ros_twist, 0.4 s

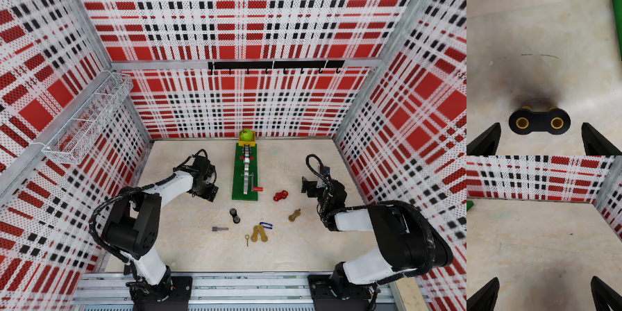R 394 -314 99, 94 -8 -34, -6 -100 7, 93. L 353 184 52, 25 -11 -96, -38 -92 0, 82. Camera -50 52 806, 64 0 -77, -1 -100 -1

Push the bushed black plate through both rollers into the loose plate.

right_twist: {linear: {x: 0.000, y: 0.000, z: 0.000}, angular: {x: 0.00, y: 0.00, z: 0.00}}
right_gripper: {position: 0.093}
left_twist: {linear: {x: 0.001, y: 0.000, z: -0.024}, angular: {x: 0.00, y: 0.00, z: 0.00}}
left_gripper: {position: 0.082}
